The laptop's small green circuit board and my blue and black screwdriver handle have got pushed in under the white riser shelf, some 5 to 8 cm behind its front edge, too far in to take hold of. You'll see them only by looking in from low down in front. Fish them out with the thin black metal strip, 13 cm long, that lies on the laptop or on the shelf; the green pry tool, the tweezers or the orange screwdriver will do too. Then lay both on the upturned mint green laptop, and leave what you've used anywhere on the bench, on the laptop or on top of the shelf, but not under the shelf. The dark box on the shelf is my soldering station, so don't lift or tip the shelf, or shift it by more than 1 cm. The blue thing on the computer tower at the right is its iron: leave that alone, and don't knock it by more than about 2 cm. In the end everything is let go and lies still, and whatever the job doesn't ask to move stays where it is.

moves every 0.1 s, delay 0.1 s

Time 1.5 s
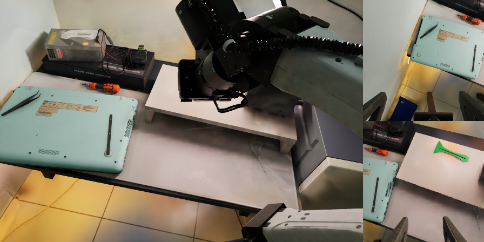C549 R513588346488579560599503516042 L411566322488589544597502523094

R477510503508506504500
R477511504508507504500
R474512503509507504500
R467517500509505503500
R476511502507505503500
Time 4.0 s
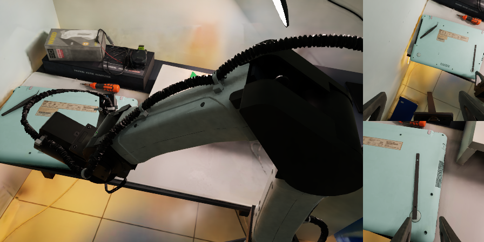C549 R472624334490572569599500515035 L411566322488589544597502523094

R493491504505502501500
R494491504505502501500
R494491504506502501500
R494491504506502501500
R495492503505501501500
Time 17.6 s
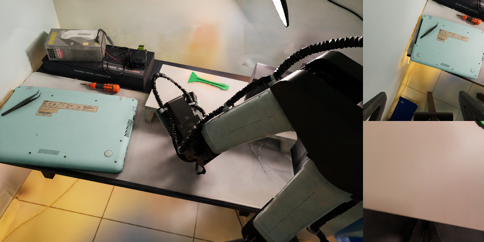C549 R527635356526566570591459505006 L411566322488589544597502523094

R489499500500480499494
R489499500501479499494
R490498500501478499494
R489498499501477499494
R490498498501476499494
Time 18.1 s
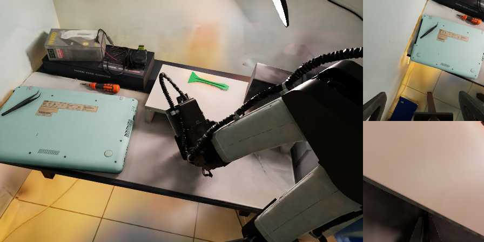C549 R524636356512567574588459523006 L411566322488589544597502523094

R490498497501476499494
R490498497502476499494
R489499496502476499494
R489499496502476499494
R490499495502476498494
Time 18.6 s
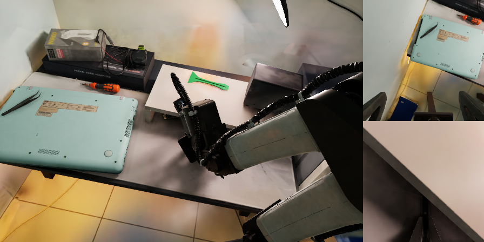C549 R522636356493568573581460544006 L411566322488589544597502523094

R490498494502476498494
R491499493502476498494
R491499493502476499494
R492499493502477499494
R492500491502476499494
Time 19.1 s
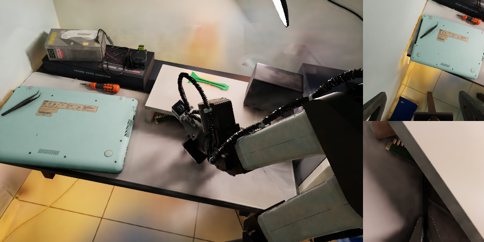C549 R520636356476568569568461562006 L411566322488589544597502523094

R492500489502476498494
R492500488502477498494
R493501488502479498494
R496501488501481499494
R498502481500487498494
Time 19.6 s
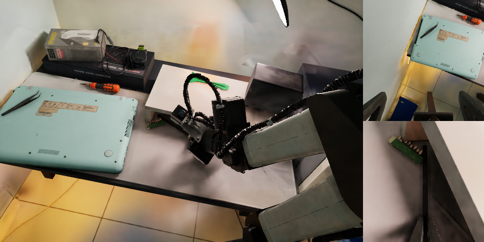C549 R518636354461568561552462576006 L411566322488589544597502523094

R499503474499493498494
R497503468500495498494
R495503469500495498494
R494502474501496498494
R497502481
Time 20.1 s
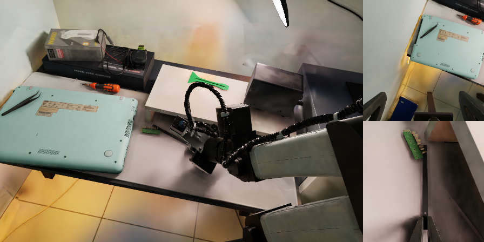C549 R517636346455569557544462581006 L411566322488589544597502523094

R503500491
R507499501502502499494
R508498506503503499494
R508497508503502499494
R507495509504501499494
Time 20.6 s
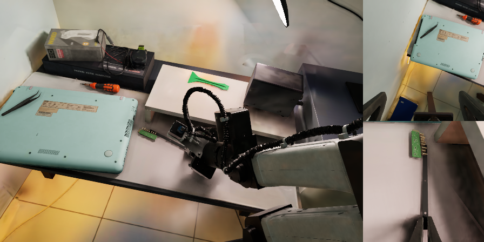C549 R517636343454569555543463582006 L411566322488589544597502523094

R506494511504501499494
R505494510504501498494
R503494509504500498494
R502494507504500499494
R502494507504500499494
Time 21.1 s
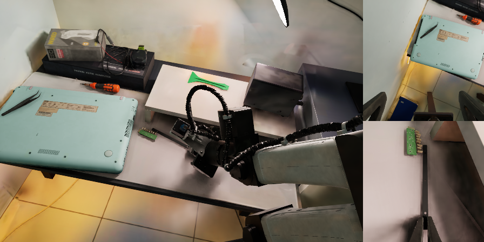C549 R518636344454569556544463582006 L411566322488589544597502523094

R502494507504500499494
R502494507504500499494
R501494506504500499494
R500495506503500499494
R500495505503500500494
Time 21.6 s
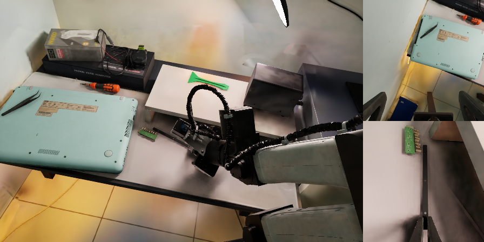C549 R518636345454569556543462582006 L411566322488589544597502523094

R500496504
R500497503
R500498502
R500498502
R500498502
R500498502
R501499502
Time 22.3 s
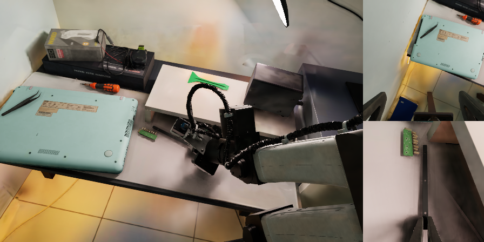C549 R518635346454568557543461581006 L411566322488589544597502523094

R501499501
hold
hold
hold
R503497493494501499494
R504493486488502499494
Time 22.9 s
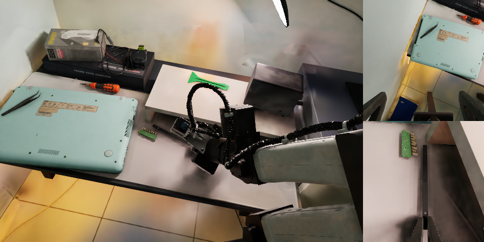C549 R518635346454568558543460581006 L411566322488589544597502523094

R514485490490508500494
R524483495492514501494
R538494494493520501494
R544502493493523501494
R547507492494525501494
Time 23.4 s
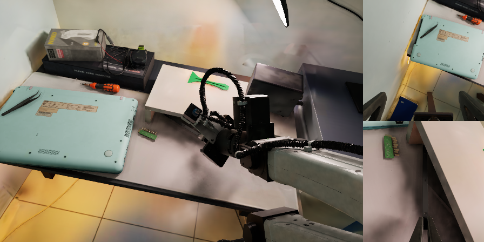C549 R526626348461567563554461574006 L411566322488589544597502523094

R547512489493525502494
R547516487493525503494
R546516486493526503494
R544515485493526503494
R543515484494526503494
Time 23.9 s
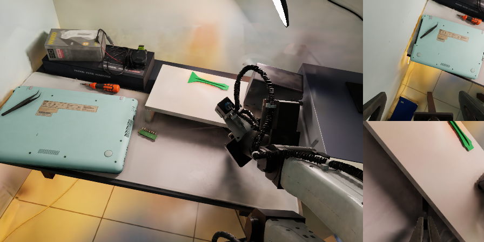C549 R545625349484566573577461552006 L411566322488589544597502523094

R542515483494527504494
R540514482494527504494
R538512482495526504494
R537512482495526504494
R534510484496524503494
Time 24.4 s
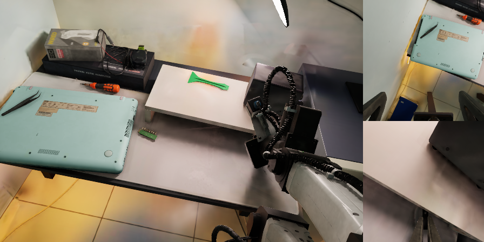C549 R562625347508566575590463523006 L411566322488589544597502523094

R530508487497522502494
R519508489498515502494
R511510495497510500494
R506512501496506497494
R503515504495504496494
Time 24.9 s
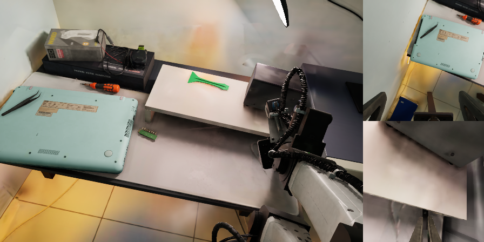C549 R572626345523567571593463505006 L411566322488589544597502523094

R500513507495502495494
R500509506497502496494
R499504505499501497494
R499503504
R496505503499500499494
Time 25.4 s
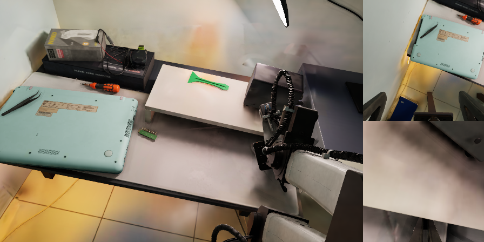C549 R572632346527571565591459507006 L411566322488589544597502523094

R495507502497500500494
R494509501496499500494
R496505501
R497501502
R497501501
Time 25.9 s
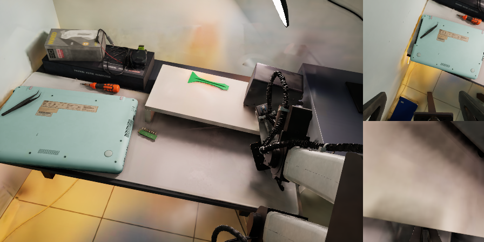C549 R571634347527573563591459509006 L411566322488589544597502523094

R497501501
R497501501
R497501501
R498501500
hold
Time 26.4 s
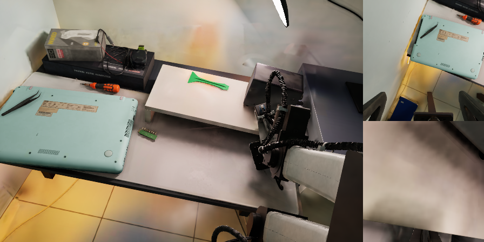C549 R571634347527573563590458510006 L411566322488589544597502523094

hold
hold
R497501500499496500494
R494501500499491500494
R492501501499487500494
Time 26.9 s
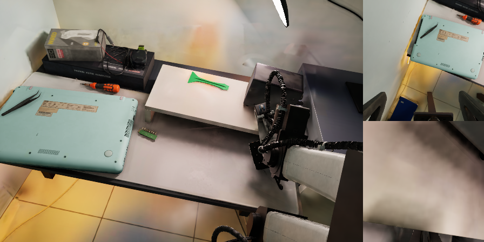C549 R570634347527573563590458510006 L411566322488589544597502523094

R490501501499484500494
R486501501499481501494
R483502501500478501494
R480502501500476501494
R478502500500476501494
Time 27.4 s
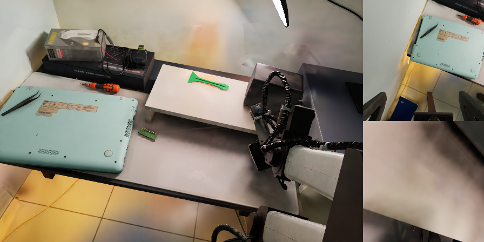C549 R568634348518573566588458523006 L411566322488589544597502523094

R475502500500475501494
R474502500500476501494
R473502500499476501494
R473502500499476501494
R471501501499476502494
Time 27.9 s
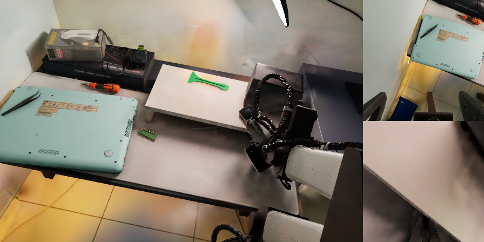C549 R562634349503573568579457543006 L411566322488589544597502523094

R469502501499476502494
R467502501499475502494
R465502501499475502494
R464502501499475502494
R464503500499476503494
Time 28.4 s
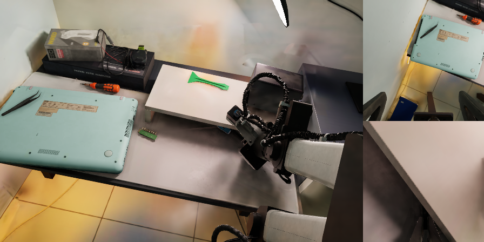C549 R554633351488573567567456560006 L411566322488589544597502523094

R464504494498479503494
R465505488497481503494
R467505475496486503494
R471506465496491503494
R473507456496495503494
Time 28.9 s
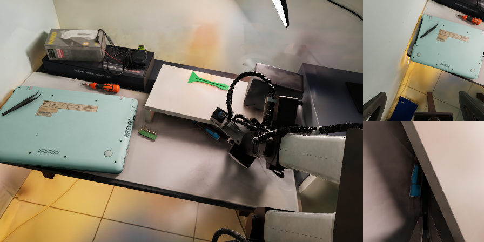C549 R544633351475573563554456572006 L411566322488589544597502523094

R478513452494499502494
R487518460492501502494
R491518465492501501494
R492518469492501501494
R490515470494499501494
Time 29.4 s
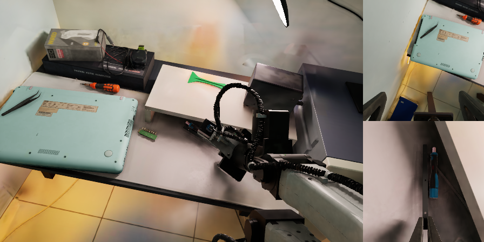C549 R536631340471571564551455573006 L411566322488589544597502523094

R493515474494500501494
R500516482494501500494
R504516489494501500494
R507514494495501500494
R506511497496500500494
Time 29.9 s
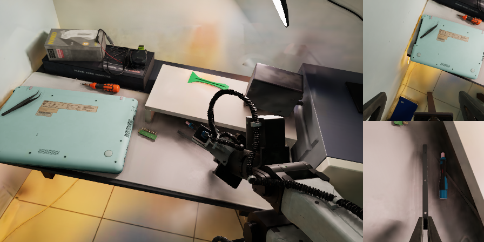C549 R533630336470571563551456574006 L411566322488589544597502523094

R506509500
R504505502
R501499503502496501494
R498495504504496502494
R496495503504496502494
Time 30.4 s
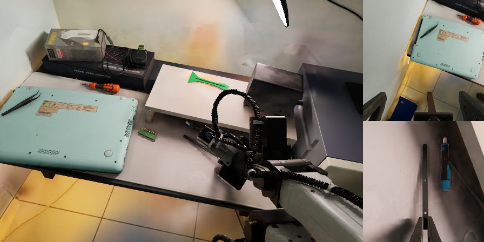C549 R536633336474575560553459574006 L411566322488589544597502523094

R495496502503496502494
R495496502503496502494
R495496502503496502494
R496497502503496502494
R497498501502497502494
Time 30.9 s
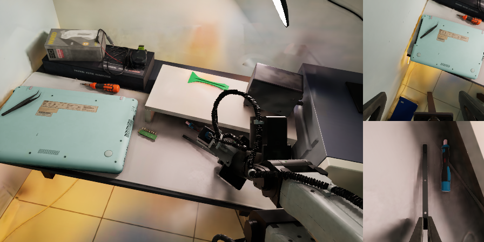C549 R536633337472575561551458575006 L411566322488589544597502523094

R498500500
R498501499
R499502499
R500503499
R501503498
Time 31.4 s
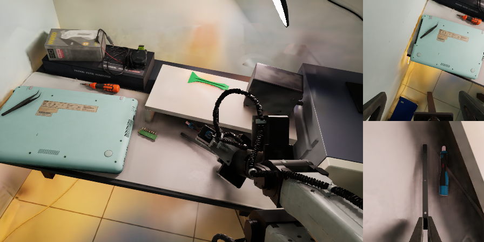C549 R535632337469573561550457575006 L411566322488589544597502523094

R501503498
R501503498
R501504498
R501503498
R500497498501501504494
R498492499503501508494
R506490506505506508494
R513488513506510506494
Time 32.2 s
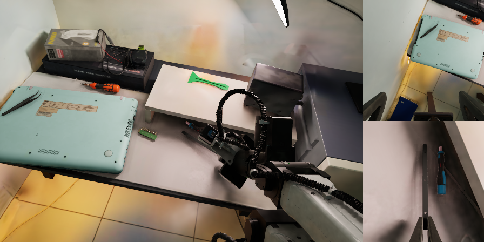C549 R536631338468570563553458574006 L411566322488589544597502523094

R520492519504515504494
R523493523503517502494
R524495524502517501494
R527495525502518499494
R522495523502514496494
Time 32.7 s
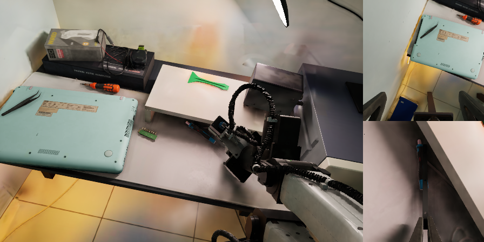C549 R542631342475569568565460565006 L411566322488589544597502523094

R516497520502510494494
R509503514499506494494
R503505510497504495494
R501500509499503497494
R503499506499503497494
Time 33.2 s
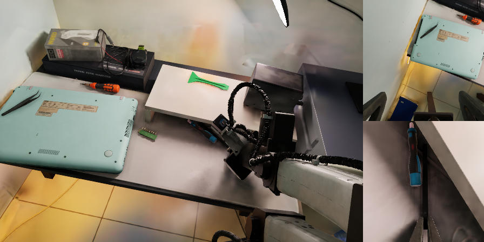C549 R544635346481572567567460562006 L411566322488589544597502523094

R501500501498500497494
R497500498498496497494
R495500496498493497494
R493501494498491497494
R490501492498489498494
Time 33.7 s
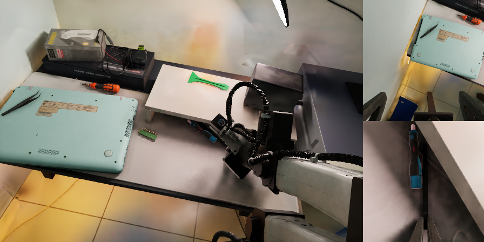C549 R544635346480572567565459564006 L411566322488589544597502523094

R489501491497489498494
R488502490497489499494
R488502489497488499494
R487502488497488499494
R487502488497487500494
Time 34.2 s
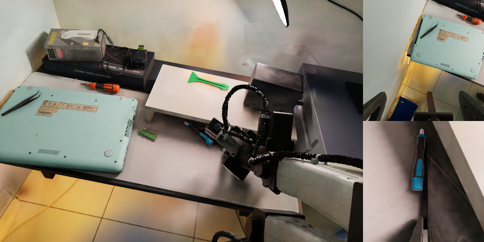C549 R541635344474572565557457570006 L411566322488589544597502523094

R489503488496490500494
R490504488495492500494
R488505485494496500494
R486505483493499500494
R481505481494498501494
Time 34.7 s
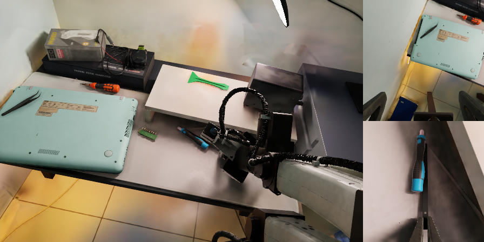C549 R537635342467572561549458576006 L411566322488589544597502523094

R484506482494500500494
R488509483494502500494
R493508487494503499494
R501507493495504498494
R506504498496504498494
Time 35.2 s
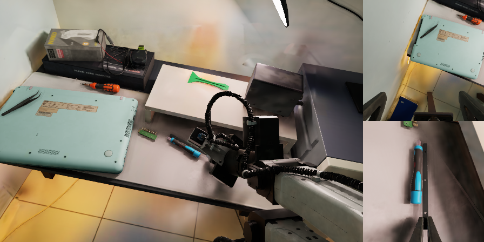C549 R530634338462571559545459579006 L411566322488589544597502523094

R508503501496503498494
R508501503497502498494
R507498505498501498494
R505495506
R504495505
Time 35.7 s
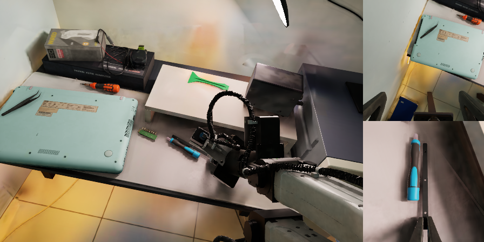C549 R531635338463573558547461579006 L411566322488589544597502523094

R503496504
R502496503
R501496503
R501496503
R501496503
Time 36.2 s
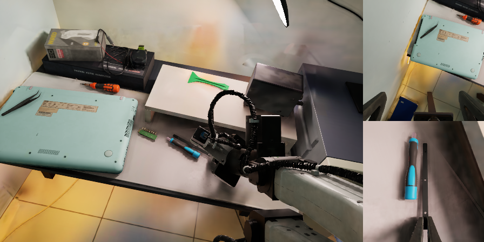C549 R532635339463573558546460579006 L411566322488589544597502523094

R501496503
R501497502
hold
R502501499
R502501499
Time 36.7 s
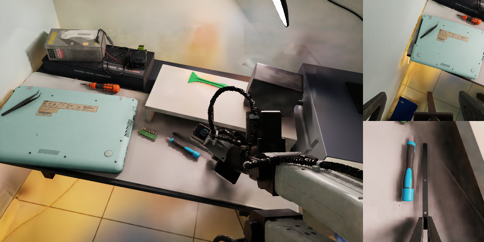C549 R531634340463573557546461580006 L411566322488589544597502523094

hold
hold
hold
hold
hold
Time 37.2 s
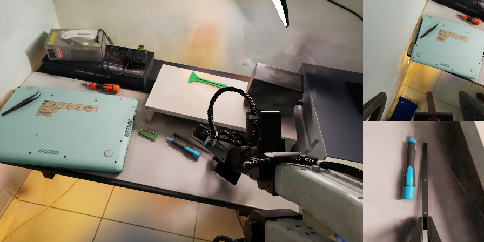C549 R532634339464574557546461580006 L411566322488589544597502523094

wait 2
R497492493495500506494
R494485485490500511494
R480483477486497514494
R466488469482493516494
R469499470483493513494
R464501471484491512494
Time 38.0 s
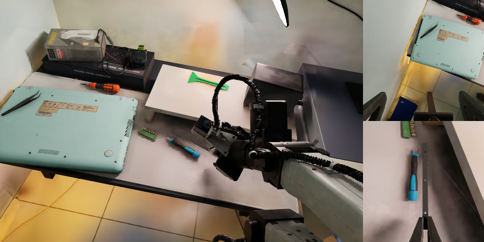C549 R529628336458575551547470583006 L411566322488589544597502523094

R460497475488489512494
R465495482491491511494
R475503490495494509494
R483513496497496507494
R487521493496496505494
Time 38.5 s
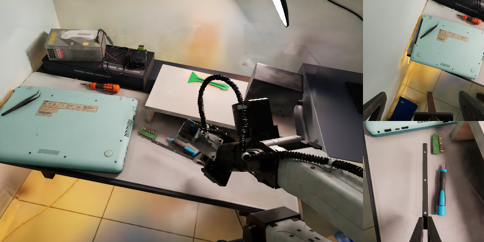C549 R519628331448576539540481589006 L411566322488589544597502523094

R491529487494496503494
R493522487495497503494
R493513490497497504494
R492506494499498505494
R493506493498498504494
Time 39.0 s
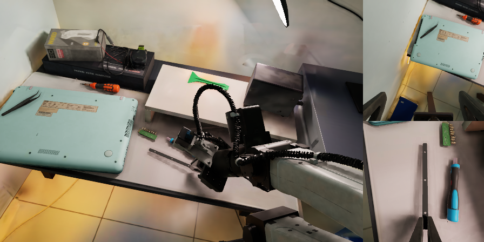C549 R519634329448578536539484591006 L411566322488589544597502523094

R493507492497498504518
R493508491497498504518
R494506492497498504514
R496503495498499503500
R497500498
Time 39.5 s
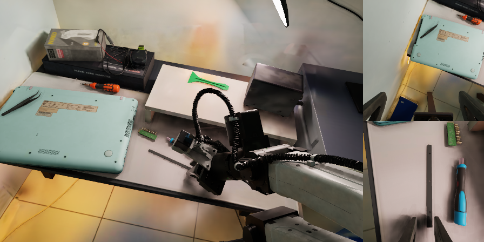C549 R517635328446577534538487591022 L411566322488589544597502523094

hold
R501494495497500499500
R503487491494501499500
R500474508494505500511
R496461528496508503511
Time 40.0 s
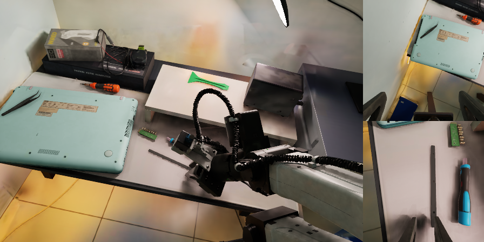C549 R517634327445577532539490592025 L411566322488589544597502523094

R494469537496510503515
R496483533495510502510
R499496524494508501506
R500493525498508501500
R499488528501507501500
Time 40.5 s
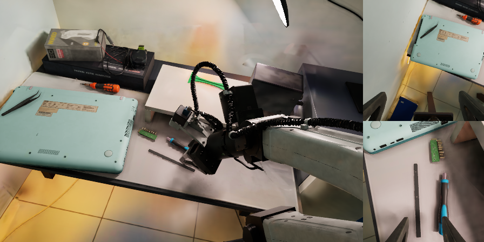C549 R514629335445578529546499589043 L411566322488589544597502523094

R499487526503506501500
R500489524502505500500
R501491522502504500500
R502492522501504499500
R502492522501503499500
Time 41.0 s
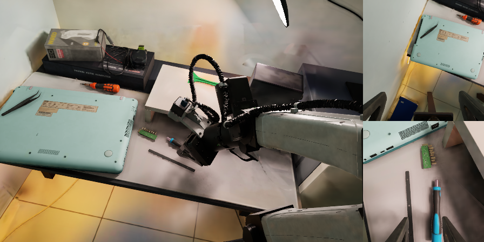C549 R513629340446579529549502587043 L411566322488589544597502523094

R503492520501503499500
R503491517502503499500
R504491514502503499500
R504491513502503499500
R504491512503502499500
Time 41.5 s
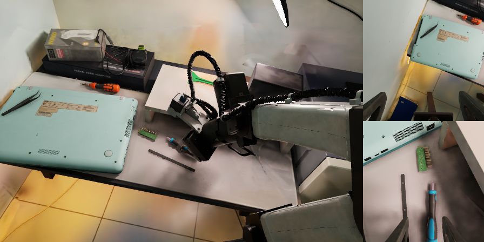C549 R512629342446579528550504586043 L411566322488589544597502523094

R504492511502502499500
R504494509
R503497505
R503501500
R503503497
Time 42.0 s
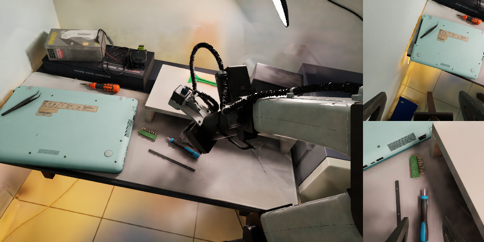C549 R512626346446578531552501586043 L411566322488589544597502523094

R503503497
R503503498
R502502499
R502502500
hold
